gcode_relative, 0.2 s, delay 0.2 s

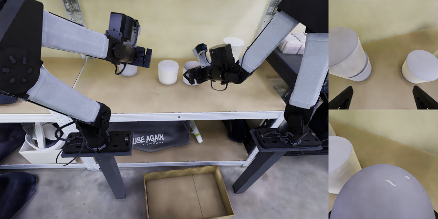R 346 -46 523, 76 44 -48, 51 -86 1, 88. L 314 197 615, 80 -24 -55, -29 -96 -1, 94. Camera -314 133 970, 69 -6 -72, -5 -100 3

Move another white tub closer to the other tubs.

T1 G91 G1 X-1.7 Y-1.2 Z1.1 A0.0 B0.0 C0.0 S94.6
T2 G91 G1 X6.7 Y18.5 Z10.2 A-0.1 B-0.4 C2.4 S94.6
